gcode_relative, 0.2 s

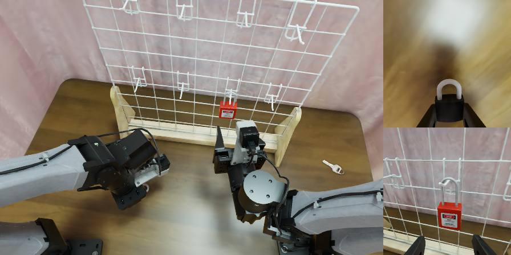R 229 -100 198, 100 9 -1, 9 -100 -2, 58. L 139 139 45, 7 -11 -99, -87 -50 -1, 31. Camera -83 -1 720, 52 -1 -85, -2 -100 0

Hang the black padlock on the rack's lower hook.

T1 G91 G1 X-0.8 Y-16.9 Z-1.3 A6.5 B0.7 C-3.8 S57.7
T2 G91 G1 X5.8 Y-6.7 Z12.5 A-2.5 B-3.1 C1.5 S20.9
